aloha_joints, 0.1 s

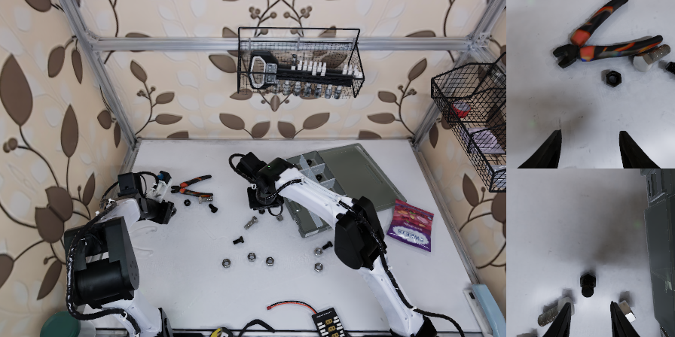R joints 44 140 128 -64 10 34, 399 46 62, 29 5 -96, 17 -99 0, 36. L joints 16 97 55 -21 19 32, 384 361 55, 52 -19 -83, -35 -94 0, 54. Camera -121 64 881, 63 2 -78, 1 -100 -1
[0.276, 1.688, 0.962, -0.363, 0.324, 0.559, 0.58, 0.772, 2.448, 2.235, -1.122, 0.175, 0.586, 0.38]

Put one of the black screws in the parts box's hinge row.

[0.276, 1.688, 0.962, -0.363, 0.324, 0.559, 0.58, 0.781, 2.443, 2.242, -1.127, 0.188, 0.595, 0.39]
